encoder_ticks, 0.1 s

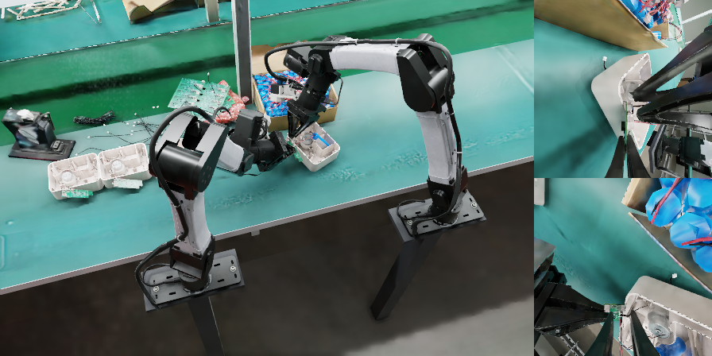R joints 33 118 93 -60 -27 4, 301 -20 76, -19 43 -89, 46 -76 -46, 16. L joints -38 96 35 24 29 -52, 260 1 58, 25 -81 -53, -15 -57 81, 2. Camera -443 269 1004, 55 -16 -82, -27 -96 0
2423,3395,3104,1366,1744,2092,16,1614,3145,2443,2323,2382,1459,2

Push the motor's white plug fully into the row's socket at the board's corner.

2424,3396,3108,1367,1742,2091,18,1614,3145,2443,2323,2382,1459,0
